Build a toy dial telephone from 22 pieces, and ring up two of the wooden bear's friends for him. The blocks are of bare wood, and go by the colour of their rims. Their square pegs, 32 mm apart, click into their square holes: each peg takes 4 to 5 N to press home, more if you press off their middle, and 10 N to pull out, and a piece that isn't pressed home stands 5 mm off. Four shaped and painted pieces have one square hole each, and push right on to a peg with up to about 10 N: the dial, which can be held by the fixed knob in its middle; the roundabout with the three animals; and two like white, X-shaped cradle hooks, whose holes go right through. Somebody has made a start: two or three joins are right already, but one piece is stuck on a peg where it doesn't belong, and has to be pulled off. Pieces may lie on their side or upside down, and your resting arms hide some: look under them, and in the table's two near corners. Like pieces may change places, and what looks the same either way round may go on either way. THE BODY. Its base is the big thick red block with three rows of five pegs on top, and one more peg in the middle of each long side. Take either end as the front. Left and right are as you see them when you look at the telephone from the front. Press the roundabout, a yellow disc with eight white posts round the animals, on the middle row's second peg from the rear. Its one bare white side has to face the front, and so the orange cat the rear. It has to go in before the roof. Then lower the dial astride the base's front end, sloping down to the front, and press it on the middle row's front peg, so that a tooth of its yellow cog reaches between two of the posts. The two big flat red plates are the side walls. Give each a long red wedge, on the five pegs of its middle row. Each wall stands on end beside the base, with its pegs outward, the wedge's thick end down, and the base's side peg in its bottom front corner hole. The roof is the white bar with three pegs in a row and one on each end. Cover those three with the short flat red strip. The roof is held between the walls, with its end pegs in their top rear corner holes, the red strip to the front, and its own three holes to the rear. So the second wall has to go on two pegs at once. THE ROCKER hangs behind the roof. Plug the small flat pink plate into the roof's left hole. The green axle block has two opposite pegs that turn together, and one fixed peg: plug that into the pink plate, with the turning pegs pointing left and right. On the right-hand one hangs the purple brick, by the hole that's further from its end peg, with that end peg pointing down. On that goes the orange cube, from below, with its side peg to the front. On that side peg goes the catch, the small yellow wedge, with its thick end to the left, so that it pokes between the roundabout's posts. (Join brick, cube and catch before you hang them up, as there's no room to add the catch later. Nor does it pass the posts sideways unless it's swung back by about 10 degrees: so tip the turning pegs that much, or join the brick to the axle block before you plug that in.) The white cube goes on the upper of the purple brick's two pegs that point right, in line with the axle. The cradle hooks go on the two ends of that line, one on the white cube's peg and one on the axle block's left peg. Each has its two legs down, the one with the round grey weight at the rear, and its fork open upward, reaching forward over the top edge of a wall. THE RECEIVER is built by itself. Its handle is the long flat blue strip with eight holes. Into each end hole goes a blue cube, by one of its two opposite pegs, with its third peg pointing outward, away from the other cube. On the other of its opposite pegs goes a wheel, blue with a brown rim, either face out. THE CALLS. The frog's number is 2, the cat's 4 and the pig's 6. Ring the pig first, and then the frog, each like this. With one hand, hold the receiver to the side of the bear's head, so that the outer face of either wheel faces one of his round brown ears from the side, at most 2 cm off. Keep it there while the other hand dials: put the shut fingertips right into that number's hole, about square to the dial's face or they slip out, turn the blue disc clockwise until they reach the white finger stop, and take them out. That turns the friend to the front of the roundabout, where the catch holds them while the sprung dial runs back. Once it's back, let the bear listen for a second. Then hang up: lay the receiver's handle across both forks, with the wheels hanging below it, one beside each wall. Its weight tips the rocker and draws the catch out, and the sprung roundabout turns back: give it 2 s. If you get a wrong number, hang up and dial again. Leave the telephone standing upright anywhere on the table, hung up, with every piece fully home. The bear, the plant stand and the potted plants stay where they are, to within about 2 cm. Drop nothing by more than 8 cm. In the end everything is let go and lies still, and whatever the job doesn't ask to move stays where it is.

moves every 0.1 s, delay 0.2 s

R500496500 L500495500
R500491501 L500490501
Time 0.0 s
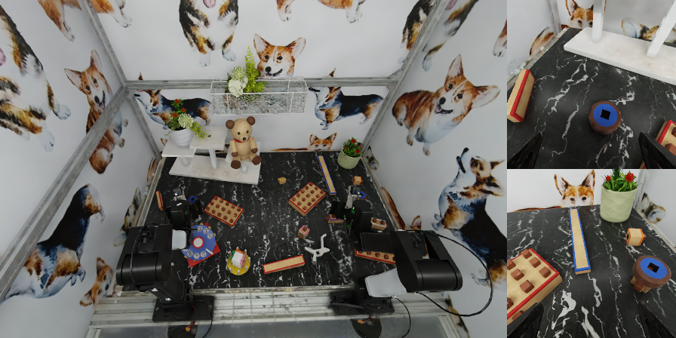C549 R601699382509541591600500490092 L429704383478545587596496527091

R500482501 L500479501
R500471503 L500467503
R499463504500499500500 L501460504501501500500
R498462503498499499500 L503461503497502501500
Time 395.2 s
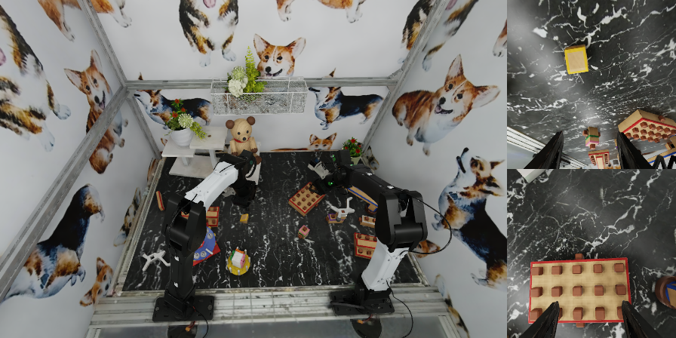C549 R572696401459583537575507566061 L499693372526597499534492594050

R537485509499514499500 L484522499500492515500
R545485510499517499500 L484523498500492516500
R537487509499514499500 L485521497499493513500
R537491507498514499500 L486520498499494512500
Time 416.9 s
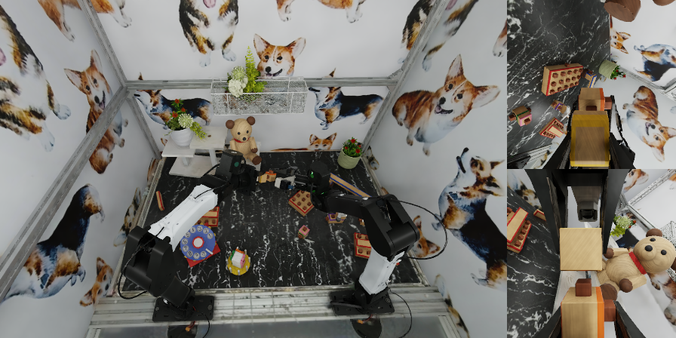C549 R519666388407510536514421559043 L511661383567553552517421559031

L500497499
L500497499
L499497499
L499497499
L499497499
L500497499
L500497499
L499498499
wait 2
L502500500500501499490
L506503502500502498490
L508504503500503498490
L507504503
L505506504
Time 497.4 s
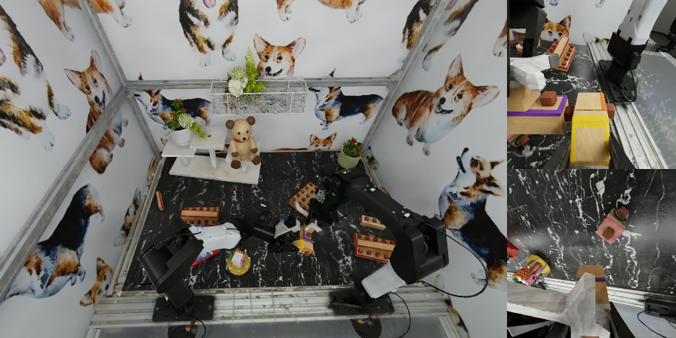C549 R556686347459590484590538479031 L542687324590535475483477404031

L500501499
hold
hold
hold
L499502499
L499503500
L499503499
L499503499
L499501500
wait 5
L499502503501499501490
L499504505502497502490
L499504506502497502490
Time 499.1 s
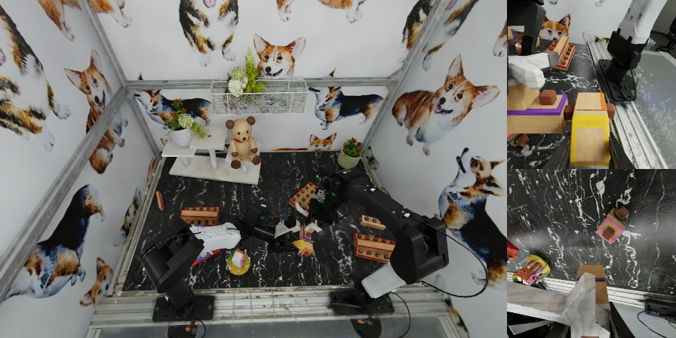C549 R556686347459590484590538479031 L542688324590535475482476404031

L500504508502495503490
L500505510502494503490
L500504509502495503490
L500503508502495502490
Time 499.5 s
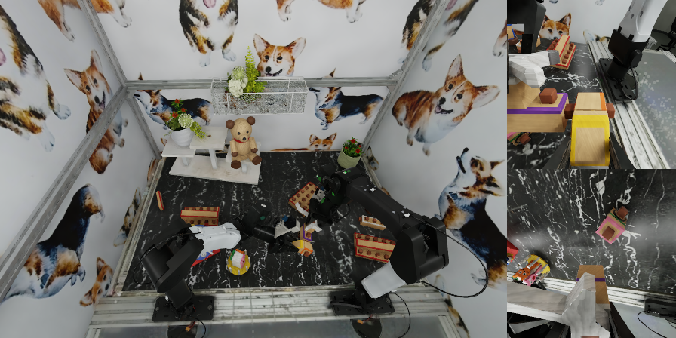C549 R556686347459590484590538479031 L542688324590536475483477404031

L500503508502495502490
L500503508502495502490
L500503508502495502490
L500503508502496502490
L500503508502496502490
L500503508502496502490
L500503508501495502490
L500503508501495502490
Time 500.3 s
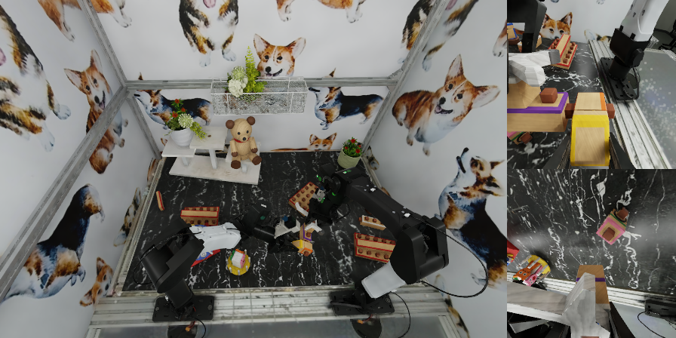C549 R555686348459590485590538479031 L542688324590537476483478404031

L500502507501496502490
L500502507501496502490
L500502507501496502490
L500502507501496502490
L500502507501496502490
L500502507501496502490
L500501506501496501490
R501500498 L500501506501497501490
R501500497 L500501505501497501490
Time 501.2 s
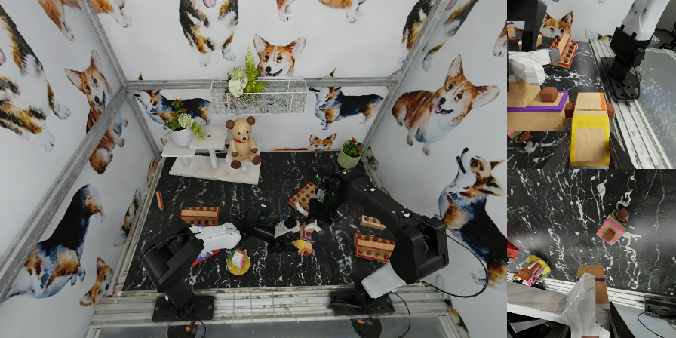C549 R555686348459590485590538480031 L541689325590537476484478404031

R501500497 L500501505
R501500497 L500500505
R501500497 L500500505
R501500497 L500500505
R501500497 L500500505
R501500497 L500500505
R501500491496500500490 L501498510502497500490
R501501486494499500490 L501495516504497498490
R501501486494499499490 L502493516505497498490
R502501486494499499490 L503491516506497497490
R502501486494499499490 L503489517506497496490
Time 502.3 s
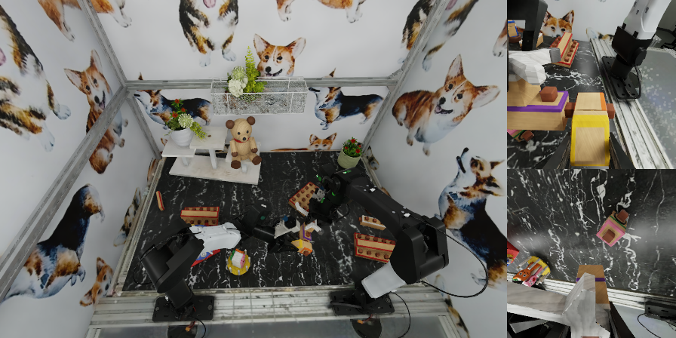C549 R555686348459590485590538480031 L541689325590538477485478404031

R503501486494499498490 L504487517506497495490
R503501486494499498490 L504486517506497495490
R503502486494499498490 L504485518507497494490
R503502486494499498490 L504484518507497494490
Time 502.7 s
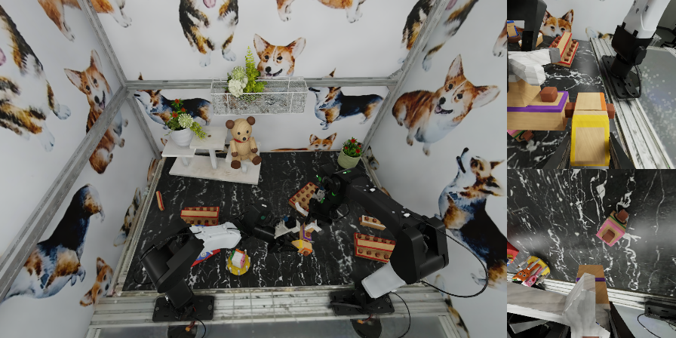C549 R556687348459590485590538480031 L541689325589538477484478404031

R503502486494499498490 L505483518507497494490
R502500483492499499490 L504488520506496496490
R500498481491499500490 L502492522505494497490
R501498484493499500490 L501497517504495499490
R500496485493499500490 L499501516503495500490
R500497491496500500490 L500500510501497499490
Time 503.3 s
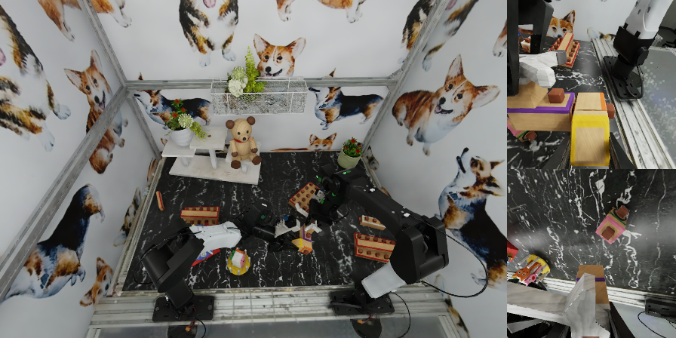C549 R555687347459590484590538479031 L542689326590538478485479403031

R500498498499500500490 L500499504500500499490
R500498498 L500499505
R500498497 L500499505
R500498497 L500499505
R500498497 L500499505
R500498497 L500499505
R500498497 L500499505
R500498497 L500498505
R500498498 L500498504
R500498498 L500498504
R500498498 L500498504
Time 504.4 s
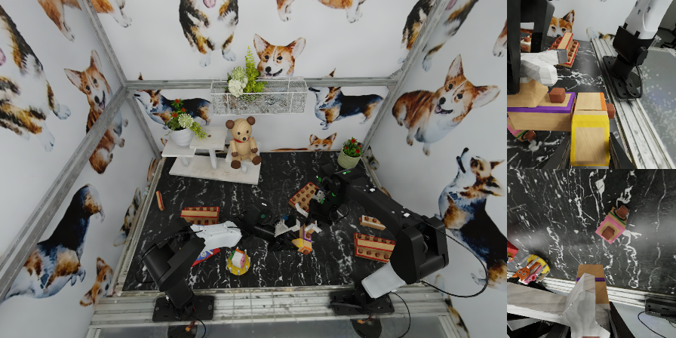C549 R555687347459590484590538479031 L541689326590538477484478404031

R500498498 L500498504
R500498498 L500498504
R500498498 L500498504
R500498498 L501498503
R500498498 L501498503
R500499498 L501498502
L501499502
L501499502
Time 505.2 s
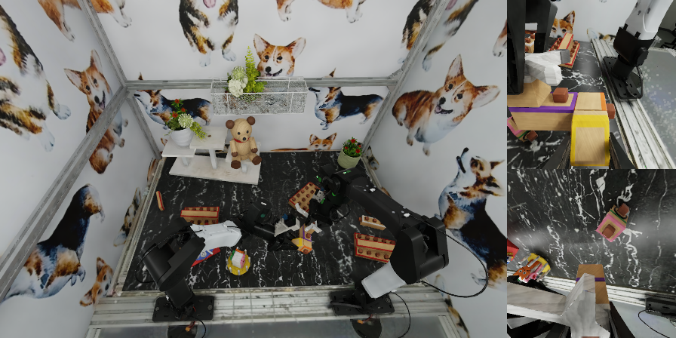C549 R555686347458589483590538479031 L541689326590538477484478404031

L501499502
L501499502
L501499502
L501499502
L500499502
L500499502
hold
R497500508504500501490 L501496495499504499490
R495499516507501503490 L502493488498508497490
R494499506503501503490 L503494496500505498490
R494498497498500503490 L502496504502501499490
R494497486493500504490 L502497514505496499490
R494495475488499504490 L501498524508491500490
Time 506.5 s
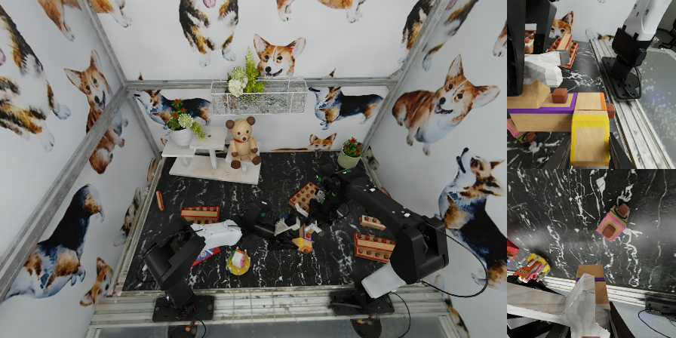C549 R555686347459589483590538479031 L542688326589537475483477404031

R494493466484499504490 L501499531509488500490
R494491458480499505490 L500499539511485501490
R494489450475499505490 L499499546513481502490
R494487442471499505490 L498500554514478502490
R494487442472499505490 L498499554514478502490
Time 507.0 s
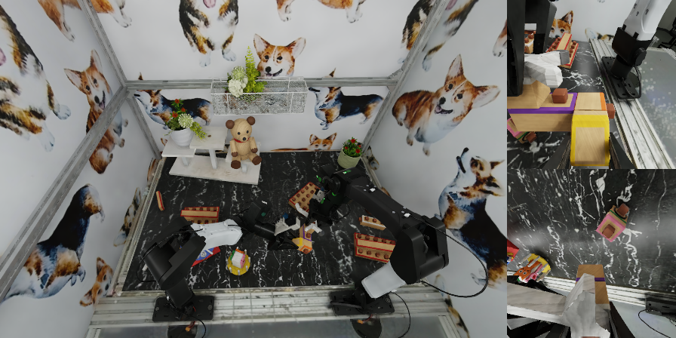C549 R555686347459589483590538478031 L542688327589538475483478404031

R494487442472499505490 L498499553514478502490
R494487442472500505490 L498499553514478502490
R494487442472499505490 L498499553514478502490
R494491460480499504490 L500498537510485501490
R494496477489499504490 L502497520507492500490
R494498492496500504490 L502496507503498499490
R495500507503500503490 L503494494500504498490
R495500525512501502490 L502492479496510496490
R496500543520502502490 L500490465493516495490
R496500542519502502490 L500490466493516495490
R496499542519502502490 L500491467493515496490
R496499541519502502490 L500491468493515496490
R496499541519502502490 L500491467493515496490
R498500519509501501490 L500496485497507498490
R500501497499499500490 L499502503501499500490
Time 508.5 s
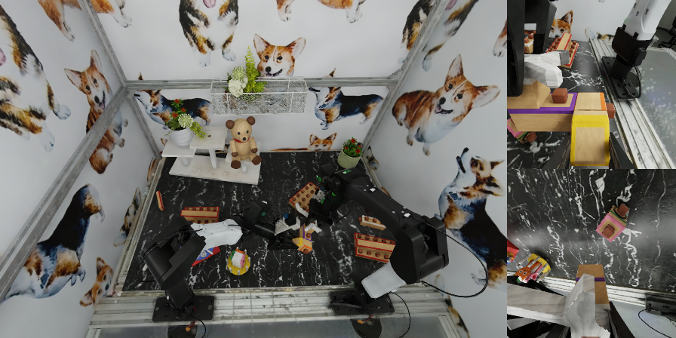C549 R555686347459590483590537478031 L542688327589538475482478404031

R500501498 L500502502
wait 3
L500501500500500500518
L500501500500500500518
L500501500500500500516
R500501503 L500500496
R500501503 L500500496
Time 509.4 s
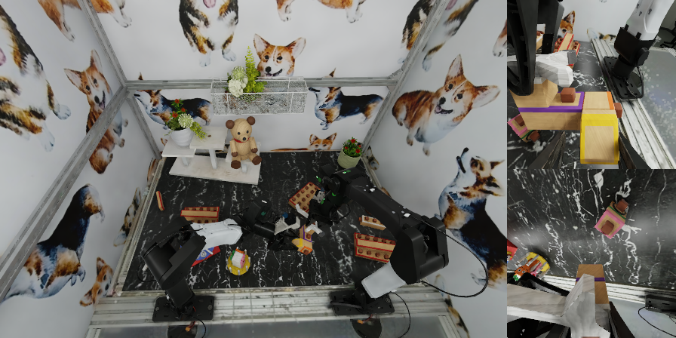C549 R555686346459589482590537478031 L542689328589538476483478404047

R500501503 L500500496
R500501503 L500500496
R500501503 L500500496
R500501503 L494498498
R500501503 L489496500
R500501503 L478491503
L469487504
R502504497501497498490 L466483511499495503500
R503506493502494496490 L466481517499490505500
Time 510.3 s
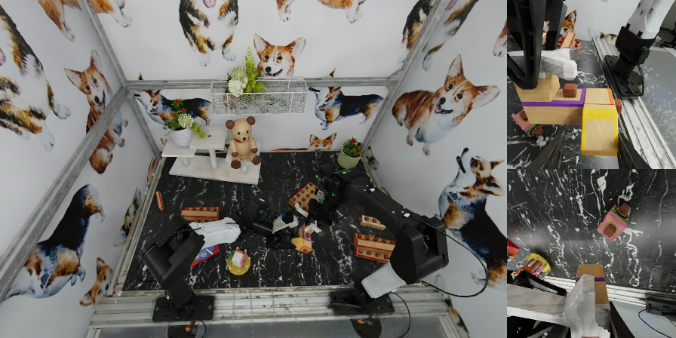C549 R555686347458589483590538479031 L539688329589538476484477404048

R503511494507489494490 L470482515497488507500
R503514500513485493490 L475484508494489507500
R504514504517483493490 L478487504493490507500
R505512507520481493490 L479490502492490507500
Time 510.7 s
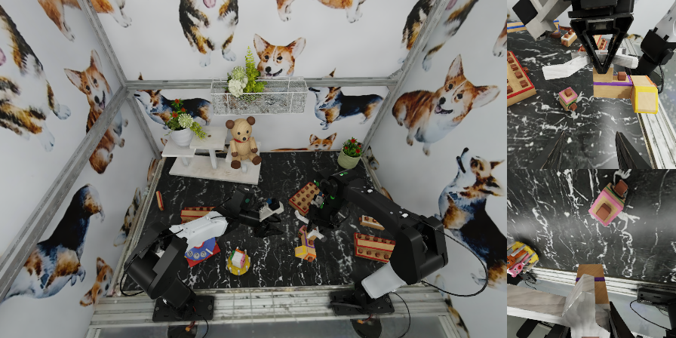C549 R556688340465590474593533486031 L528684342590544495504481402048

R505511510522481493490 L483491497492493506500
R505512513522480493490 L487491494492495504500
R505512515522480493490 L491491489493498502500
R505512517522480494490 L495492486493499500500
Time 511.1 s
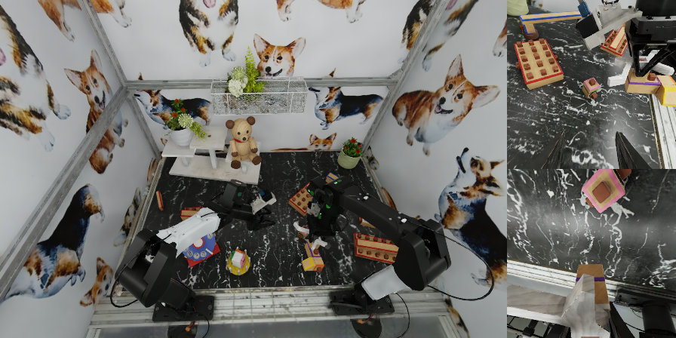C549 R557691334476593472596526506031 L521682349586551507519481404048

R504511517522481494490 L500492483494502499500
R504510518522481495490 L503491482495504498500
R502510520521483496490 L505492481495505497500
R501511522521485497490 L505491481496506497500
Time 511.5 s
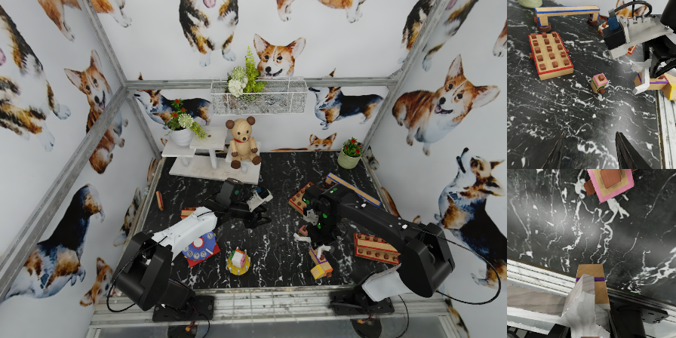C549 R560695330492597477593516534031 L517682351583555513528479406048

R499514523519489498490 L506490481496506496500
R497516524518492500490 L506490481496506496500
R494515526517496501490 L506490481496506496500
R492513527516499503490 L506490481496506496500
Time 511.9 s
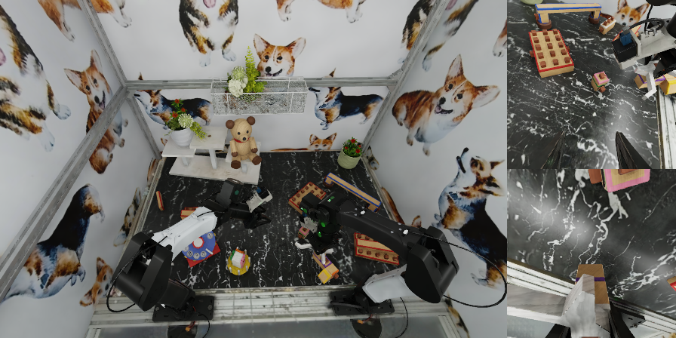C549 R562699328502598482585508551031 L517682351582556513529479407048

R490511527515501504490 L506490481496506496500
R490510526514502505490 L506490481496506496500
R490511526514502504490 L506490481496507496500
R490509525513503504490 L506490481496507496500
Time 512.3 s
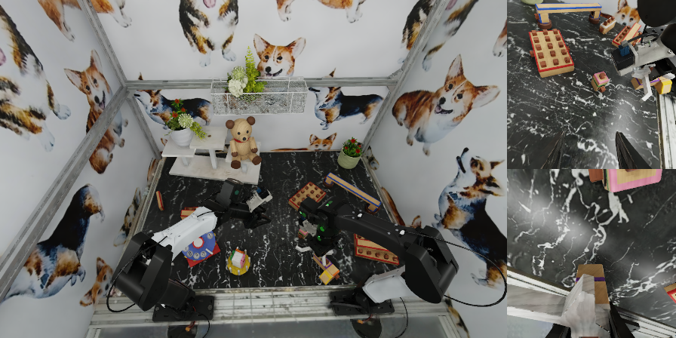C549 R562703328504599484583505556031 L517682351582556513529479407048

R490509525513503504490 L507490482497506496500
R490509524513503504490 L507491483497506496500
R491508524512503504490 L507491483497506496500
R491506524512503503490 L507492483497507496500
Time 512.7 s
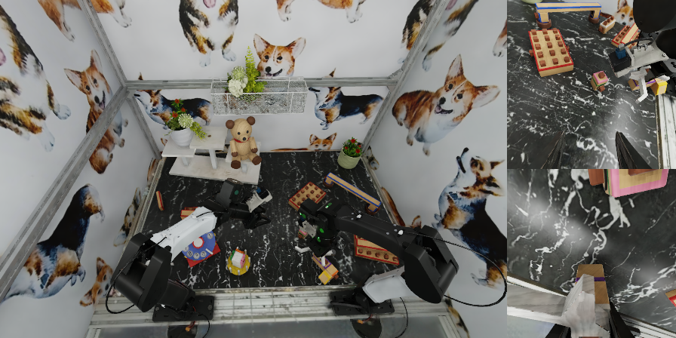C549 R562705328504599485583505556031 L517682351582556513529479407048

R490504524512503503490 L507492483497507496500
R491504524512504503490 L507492483497506496500
R491504523512504503490 L507492484497506496500
R491504523511504503490 L507492484497506496500
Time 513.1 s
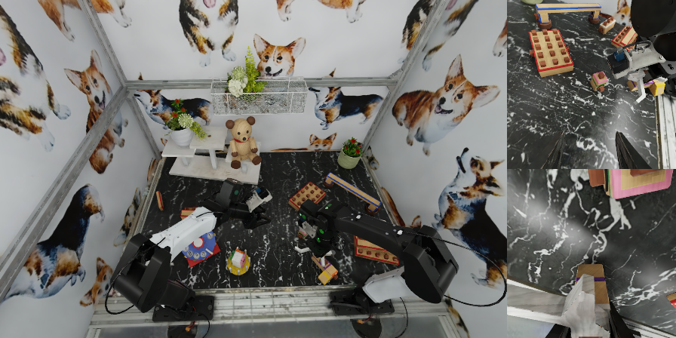C549 R562706328503599486582505556031 L517682351582556513529479407048

R491504523511504503490 L507493484497506496500
R492504522511504503490 L507493484497507496500
R491503522511504503490 L507493484497507496500
R491503522511504503490 L508492484497506496500
R491503523511504503490 L508493484497506496500
R491503523511504503490 L507493484497506496500
R491503522511504503490 L507493484497507496500
R491503522511504503490 L508492484497507496500
R491503523511504503490 L508493484497506496500
R491503523511504503490 L507492484497506496500
R491503522511504503490 L507493484497506496500
R491503523511504503490 L507493483497507496500
R491503523511504503490 L507493483497507496500
R491503522511504503490 L507493484497506496500
R491503522511504503490 L507493484497506496500
R491503523511504503490 L507493483497506496500
R491503522511504503490 L507493484497507496500
R491503522511504503490 L507493484497507496500
R491503523511504503490 L508493483497507496500
R491505523511503503490 L508493483497506496500
R491510524511501503490 L507493484497506496500
R492512524511500502490 L507493484497506496500
R492511524511501502490 L507493484497507496500
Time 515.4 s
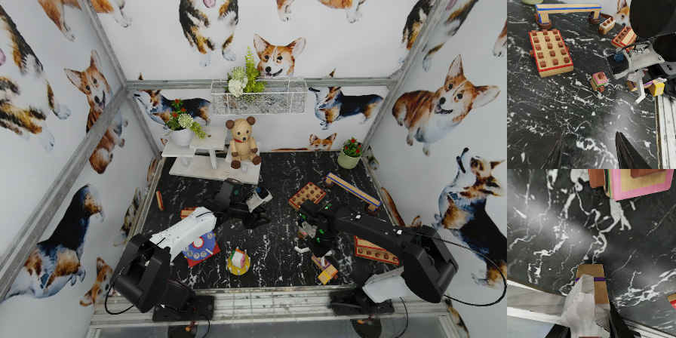C549 R562706328503599486582505556031 L517681351582556513529479407048

R492507524512502503490 L507493484497507496500
R491504524512502503490 L507493484497507496500
R491504523512503503490 L507493484497506496500
R491503523512503503490 L507493484497506496500
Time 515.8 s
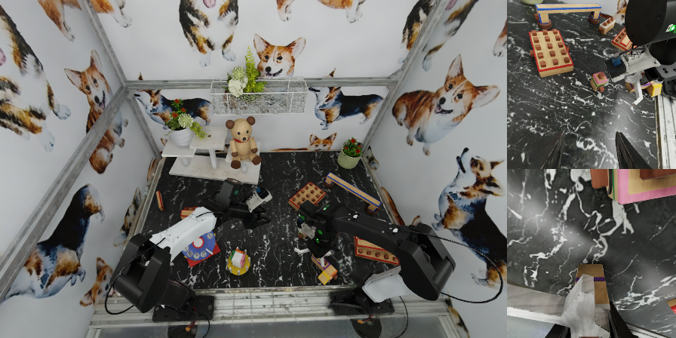C549 R562708329504599486581505558031 L517681351582556513529479407048

R492503523512503503490 L507493484497506496500
R492503523512503503490 L507493484497507496500
R492503523511503503490 L507493484497507496500
R492503523511503503490 L506494485497506496500
R492503523511503503490 L506494486497505497500
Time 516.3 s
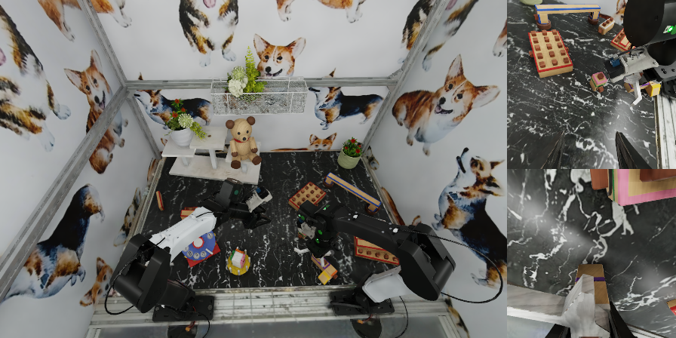C549 R562708329504599486581505559031 L517681350582556512529478407048

R491503522511503503490 L506494487497505497500
R491503522511504503490 L506495487497505497500
R491503521511504503490 L505495488497505497500
R492503519510504503490 L505495488497505497500
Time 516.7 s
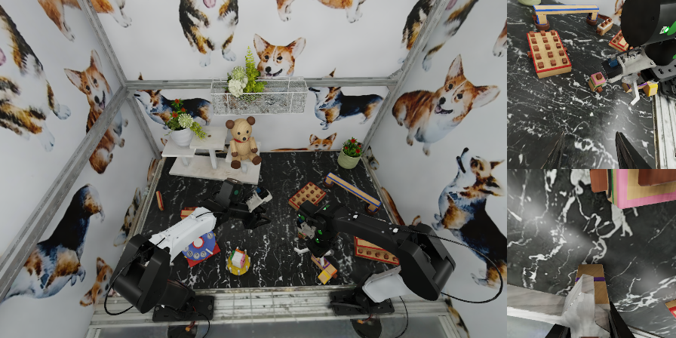C549 R562708329504599487580504559031 L517681350583555512528478407048

R492503519509504503490 L505495487498505497500
R493502518509504503490 L506495487498505497500
R493502518509504503490 L506495487498505497500
R492502518509503503490 L505495488497505497500
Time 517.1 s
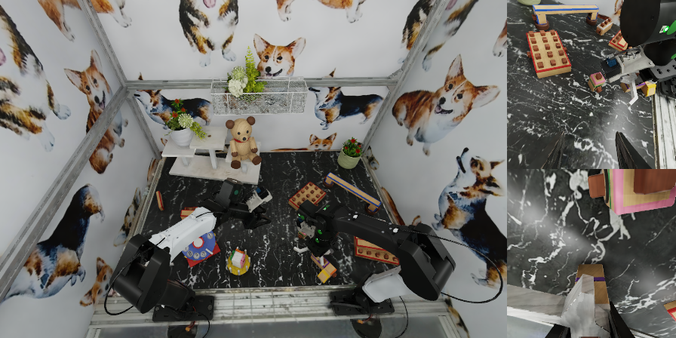C549 R562708330504599488580504559031 L517681350583555512528478407048

R492502517509503503490 L505495488497505497500
R492502518509504503490 L505495488498505497500
R493502518509504503490 L506495488498505497500
R493502518509504503490 L506495488497505497500
R492502518509504503490 L505495488497505497500
R492502517509504503490 L505495488498505497500
R492502518509504503490 L506496488498505497500
R493502518509504503490 L506496488497505497500
R493502518509504503490 L505496488497505497500
R492502518509504503490 L505495488498505497500
R492502517509503503490 L506495488498505497500
R492502517509503503490 L506496488498505497500
R493502518509504503490 L505496488497505497500
R493502518509504503490 L505495488498504497500
R492502518509504503490 L506496488498505497500
R492502518509504503490 L506496488498505497500
R492502518509504503490 L505496489498504497500
R493502518509504503490 L505496489498504497500
R493502518509504503490 L505496489498505497500
R492502518509504503490 L505496489498505497500
R492502517509503503490 L505496488498505497500
R492502518509504503490 L506496488498505497500
R493502518509504503490 L506496488498505497500
R493502518509504503490 L506496488498505497500
R493502518509504503490 L505496488498505497500
R492502517509503503490 L505496488498505497500
R492502517509503503490 L504497490498504498500
R492502516508503503490 L504497491498503498500
R493502515507503503490 L504497491498503498500
R494502514507503503490 L504498491498503498500
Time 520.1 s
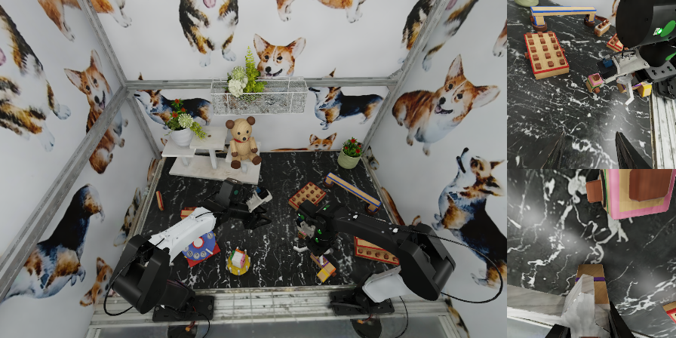C549 R562708331504599490581503559031 L517680349583554511527477407048

R494502513507503503490 L504498491498503498500
R493502513507503503490 L504498491499504498500
R493501513507503503490 L504497491499504498500
R493500514507503503490 L504497491499504498500
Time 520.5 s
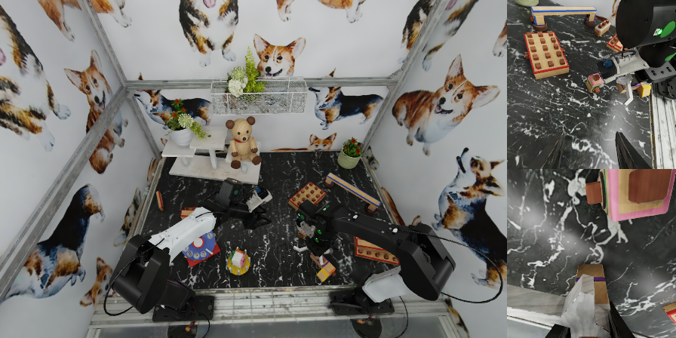C549 R561709331504599490581503559031 L517680349583554511527476407048

R493500514507503503490 L504498491499503498500
R493500514507503503490 L504498491499503498500
R493500514507503503490 L503498491499503499500
R493500514507503503490 L503498492499504499500
R493500514507503503490 L503499492498503499500
R494500512506502503490 L503499492498503499500
R494500512506502503490 L503498492498503499500
R494500511505501502490 L503498492499503499500
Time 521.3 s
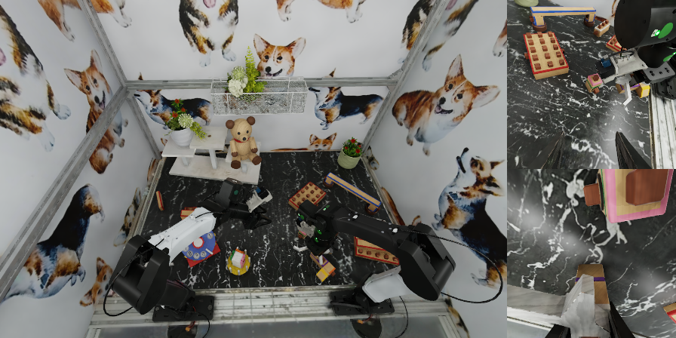C549 R561709331504599490581503558031 L517680349583554510527476407048

R494500511505501502490 L503498492498503499500
R494500511505501502490 L504498492499503498500
R494500511505500502490 L504498492499503499500
R494500511505500502490 L504498492499503499500
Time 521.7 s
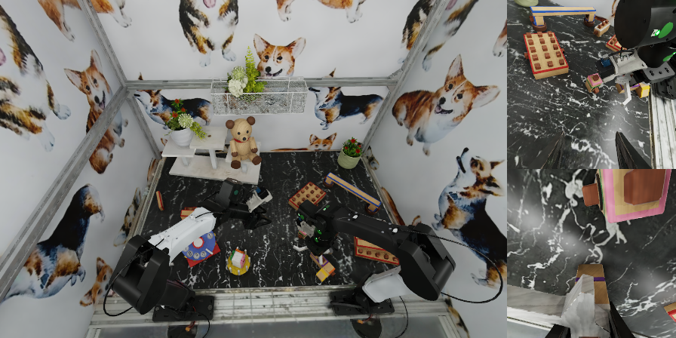C549 R561709331504599490582503557031 L517680349583554510527476407048

R495500511505500502490 L504498492499503498500
R495500511505500502490 L503498492499503498500
R495500511505500502490 L503498493499503499500
R494500511505500502490 L503498493499503499500
R494500511505500502490 L503498493499503499500
R495500510505500502490 L503498492499503498500
R495500511505500502490 L503498493499503498500
R495500510505500502490 L503498493499503499500
R494500510505500502490 L503499493499503499500
R495500510505500502490 L503498493499503498500
R495500511505500502490 L503498493499503499500
R495500511505500502490 L503498493499503499500
R494500510505500502490 L503498493499503498500
R494500510505500502490 L503498493499503498500
R495500510505500502490 L503498492499503499500
R495500511505500502490 L503498492499503499500
R495500511505500502490 L503498493499503499500
R495500510505500502490 L503498493499503498500
R494500510505500502490 L503498493499503498500
R494500510505500502490 L503498493499503499500
R495500510505500502490 L503498492499503499500
R495500511505500502490 L503498493499503499500
R495500511505500502490 L503498493499503498500
R495500510505500502518 L498500501498499500500
R495500510505500502518 L492503510497496501500
R495500510505500502516 L481507525496489504490
R496500506503500502500 L470511539494482506490
R497494503 L461516546493478508490
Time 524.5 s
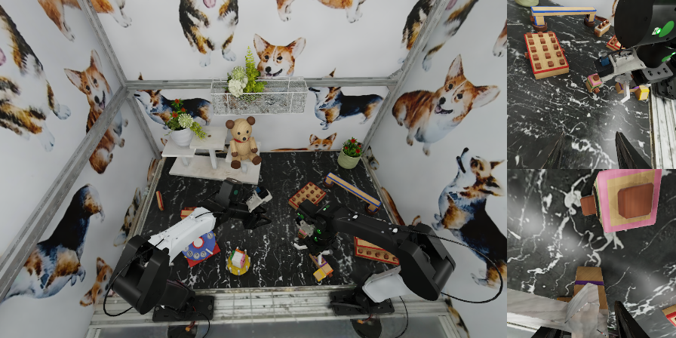C549 R561709333503600494582501557047 L516680350583554512528476407046

R498488502 L457521545491477509500
R498476501 L454522542491477510500
R498465501 L452521540491476510500
R501462496498500500500 L449521537490476509500
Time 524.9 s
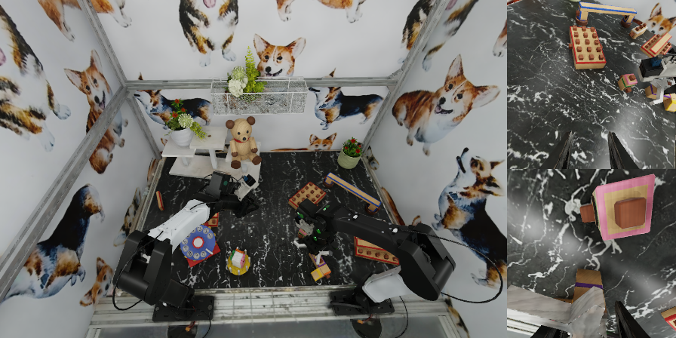C549 R560709334502600495582501557048 L506682364577559526547476415034

R506466489495500498500 L446522535490476509500
R509476484493500497500 L443523531490476509500
R510483482493500496500 L442523528489476509500
R507488486494500498500 L440522524489476508500
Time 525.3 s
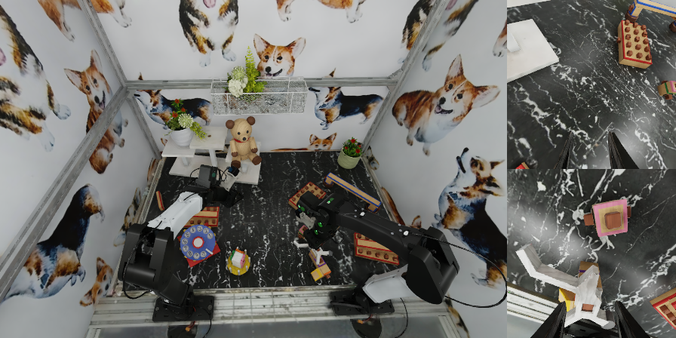C549 R559698336501600497582501557048 L488686379561568542572476435034

R504491490496500499500 L438522521489476508500
R502492494 L435523516489476507500
R500493495 L434523513489476507500
R499493496 L433523509488476507500
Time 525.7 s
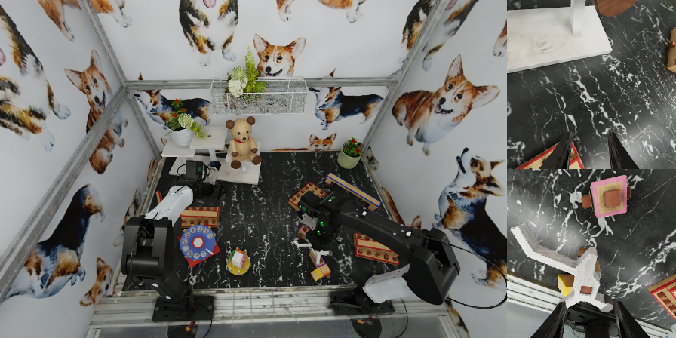C549 R561697333504600493582501557048 L468691389543575550588478457034

R499493496 L433522506488476507500
R499493496 L432522501488476507500
R499493496 L432522497488476506500
R499493496 L431523493487475506500
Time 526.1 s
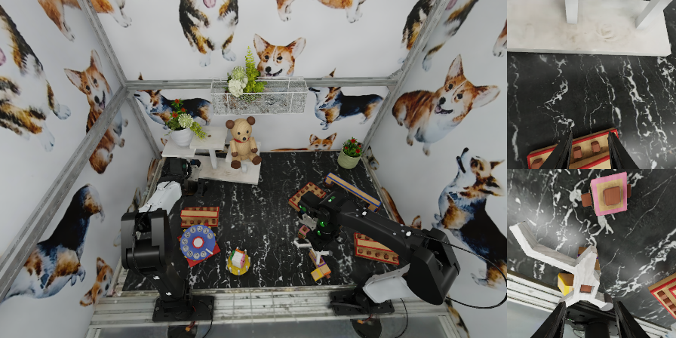C549 R561697333504600492582501557048 L449694394527581553596482479034

R499493497 L431522490487475506500
R499494497 L431522485487476506500
R500496498 L432523481487476505500
R500498497 L439522478487478504500
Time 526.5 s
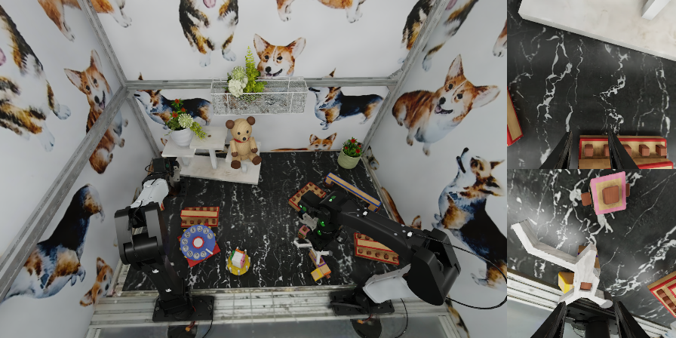C549 R561696333504600492582501557048 L423699394505587550599488510034

R499498498 L446522478488480504500
R499498498 L460522482490485503500
R499498498 L470524486491488502500
R499498498 L483524492493493500500
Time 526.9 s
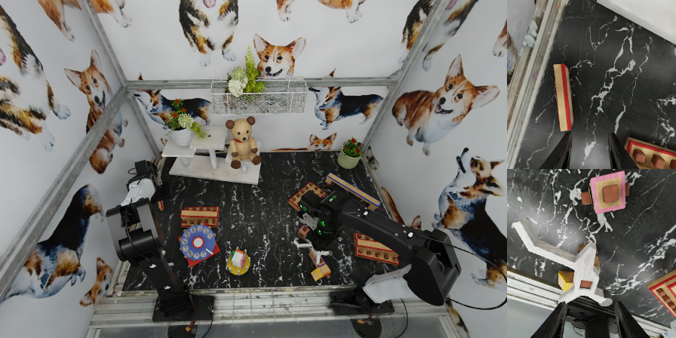C549 R562695332505600492582501557048 L403703390490590542594495533034

R499498498 L491523497494496500500
R499498498 L496517499496498499500
R499499499 L498512500
L499508500
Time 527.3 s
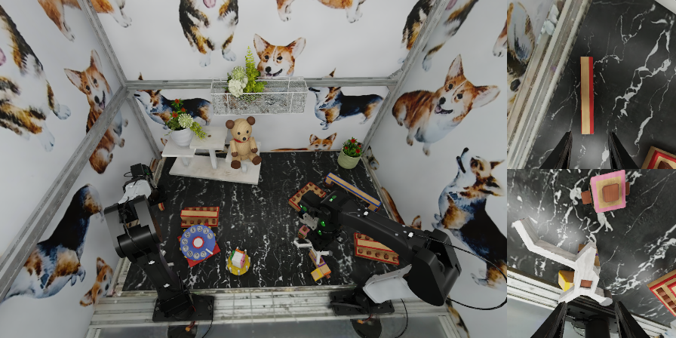C549 R562695332505600492582501557048 L398707388487592537592498539034

L499507500
L499507499
L499507499
L499508499
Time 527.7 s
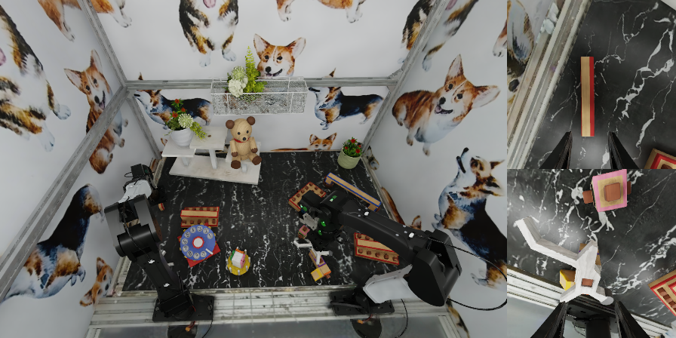C549 R561695332504600492582502557048 L397708388487592536592498540034

L499507499
L499507499
L499508499
L499508499
L499508499
L499508499
L499508499
L499507499
L499505499
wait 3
